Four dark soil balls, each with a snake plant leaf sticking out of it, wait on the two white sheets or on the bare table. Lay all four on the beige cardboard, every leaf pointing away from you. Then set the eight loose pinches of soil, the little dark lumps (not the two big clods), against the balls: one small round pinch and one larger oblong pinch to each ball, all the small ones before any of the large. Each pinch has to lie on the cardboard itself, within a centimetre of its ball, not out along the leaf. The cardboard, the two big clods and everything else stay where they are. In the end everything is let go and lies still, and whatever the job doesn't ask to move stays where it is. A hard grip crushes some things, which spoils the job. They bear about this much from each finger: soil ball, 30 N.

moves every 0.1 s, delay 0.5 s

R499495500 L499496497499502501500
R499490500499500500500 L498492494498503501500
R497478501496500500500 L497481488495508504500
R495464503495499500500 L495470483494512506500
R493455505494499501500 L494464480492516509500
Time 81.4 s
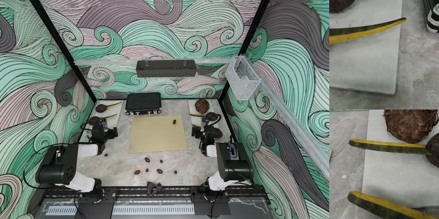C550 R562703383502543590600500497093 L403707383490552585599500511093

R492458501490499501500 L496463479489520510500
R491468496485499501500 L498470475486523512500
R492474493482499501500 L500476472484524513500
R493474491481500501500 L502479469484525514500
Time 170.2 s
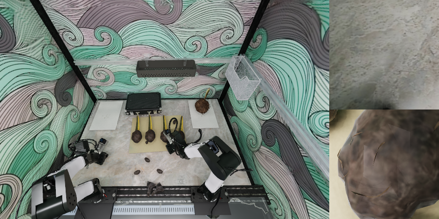C550 R505721360461574555582500557014 L402723342518585549594500465024

L501500499500500500493
L500501499499500500494
L500501499499500500495
L500501499499500500495
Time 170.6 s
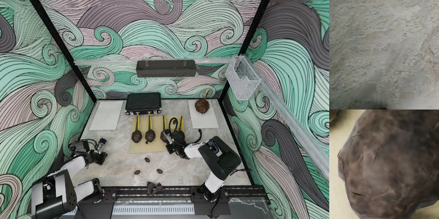C550 R505721360461574555582501557014 L402723342518585550594500465014

R500499500501500500521 L500501499499500500505
R500499500501500500521
R500499500501500500513
hold
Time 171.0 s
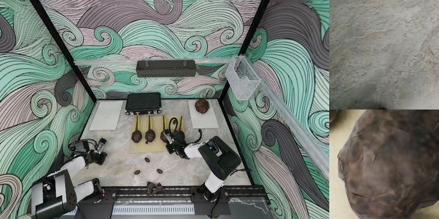C550 R505721360461574555582501557014 L402723342518585550594500465011

hold
hold
hold
hold
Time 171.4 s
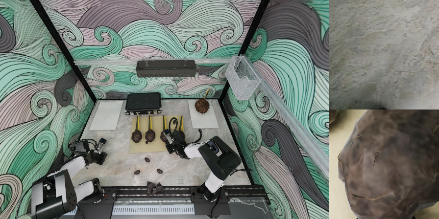C550 R505721361461573556582501557034 L402723342518585550594500465012

R502497495
R504493492
R510483483499498499500
R514476474497497498500
R516477470496497497500
R511485462492494495500 L501495500
R507497453488490492500 L501489499
R501505447485487489500 L502477500500501499500
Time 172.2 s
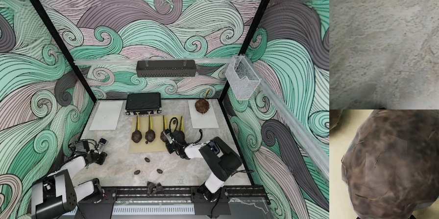C550 R506718360460572557582500558034 L402723342518585550594500465012

R495505444485484488500 L504465502
R491503446486483488500 L515461508505503499500
R490499449487483489500 L526464510507505498500
R490497450488483488506 L536475509506507497500
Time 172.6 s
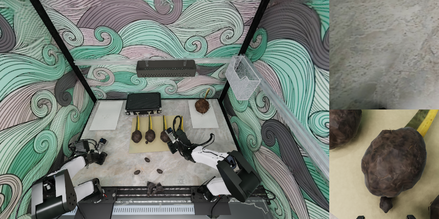C550 R508706353458571557580499560034 L402723341518586548594500465012

R491497450488483488506 L538481510506506496500
R491498450489483487505 L539481515508506495500
R491499450490484487500 L539479520511505495500
R492500452491485488500 L538478524513504495500
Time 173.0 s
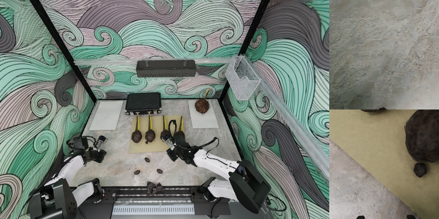C550 R505706338457580541568499573034 L406713342520585549592501461012

R493509462492489488500 L538478527514504494500
R495518472493493489500 L537479528514503494500
R498518482494497491500 L526480526512501494500
R500514491497500494500 L524482527512501494500
